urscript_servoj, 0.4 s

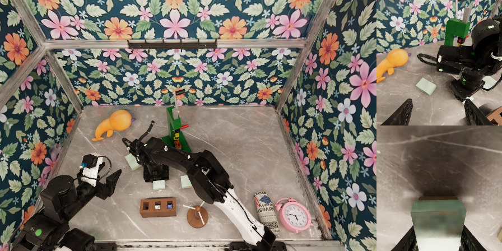R joints 54 140 118 -69 1 48, 278 73 28, 0 -1 -100, 12 -99 1, 52. L joints -23 21 29 -27 2 1, 216 206 246, 86 -40 -32, -42 -91 -1, 66. Camera -125 -60 885, 64 0 -77, -1 -100 -1
servoj([0.9494, 2.4387, 2.0663, -1.2070, 0.0210, 0.8296]) # right
rq_move(112) # right
servoj([-0.4014, 0.3686, 0.5066, -0.4656, 0.0401, 0.0110]) # left
rq_move(72) # left

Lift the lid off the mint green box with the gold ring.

servoj([0.9466, 2.4087, 2.1123, -1.2604, 0.0028, 0.8092]) # right
rq_move(118) # right
rq_move(73) # left
